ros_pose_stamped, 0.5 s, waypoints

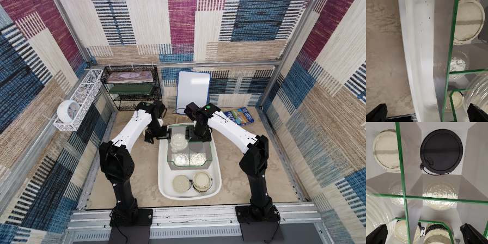R 327 -23 184, 9 14 -99, -2 -99 -14, 80. L 327 162 184, -3 -14 -99, -2 -99 14, 92. Camera -138 43 891, 64 0 -77, -3 -100 -2
right_pose: {position: {x: 0.3268, y: -0.0235, z: 0.1844}, orientation: {x: -0.996, y: 0.012, z: -0.046, w: 0.072}}
right_gripper: {position: 0.0799}
left_pose: {position: {x: 0.3267, y: 0.1624, z: 0.1837}, orientation: {x: 0.997, y: -0.012, z: -0.015, w: 0.071}}
left_gripper: {position: 0.0920}

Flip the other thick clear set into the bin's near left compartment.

right_pose: {position: {x: 0.3011, y: -0.0194, z: 0.1804}, orientation: {x: -0.996, y: 0.019, z: -0.049, w: 0.075}}
right_gripper: {position: 0.0804}
left_pose: {position: {x: 0.3008, y: 0.1598, z: 0.1798}, orientation: {x: 0.997, y: -0.005, z: -0.022, w: 0.072}}
left_gripper: {position: 0.0924}
